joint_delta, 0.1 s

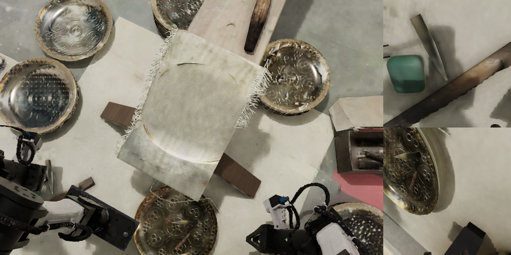R joints -22 108 41 -56 -20 -44, 141 -193 135, -34 51 -79, 17 -79 -59, 22. L joints 88 93 39 -39 -1 69, 3 414 140, -2 -4 -100, 34 -94 3, 64. Camera 155 2 1039, 20 10 -98, 47 -88 0

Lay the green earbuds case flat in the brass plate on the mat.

R500500500500500500501 L549556510559513557501
